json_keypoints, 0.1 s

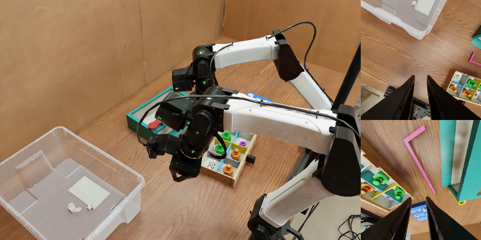R 363 -17 105, 0 -20 -98, 94 -33 7, 28. L 238 305 193, 26 12 -96, 46 -89 1, 25. Camera -44 666 779, 46 -60 -66, -79 -61 0
{"right": {"points": [362.7, 6.4, 223.0, 339.9, -9.4, 103.7, 385.6, -25.2, 106.9]}, "left": {"points": [207.0, 289.8, 308.1, 248.2, 284.9, 193.3, 227.7, 324.5, 192.9]}}

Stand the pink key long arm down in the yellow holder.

{"right": {"points": [380.8, 0.8, 209.4, 360.4, -27.1, 92.0, 407.6, -31.2, 94.4]}, "left": {"points": [207.0, 289.8, 308.2, 248.0, 285.1, 193.4, 227.7, 324.4, 193.0]}}
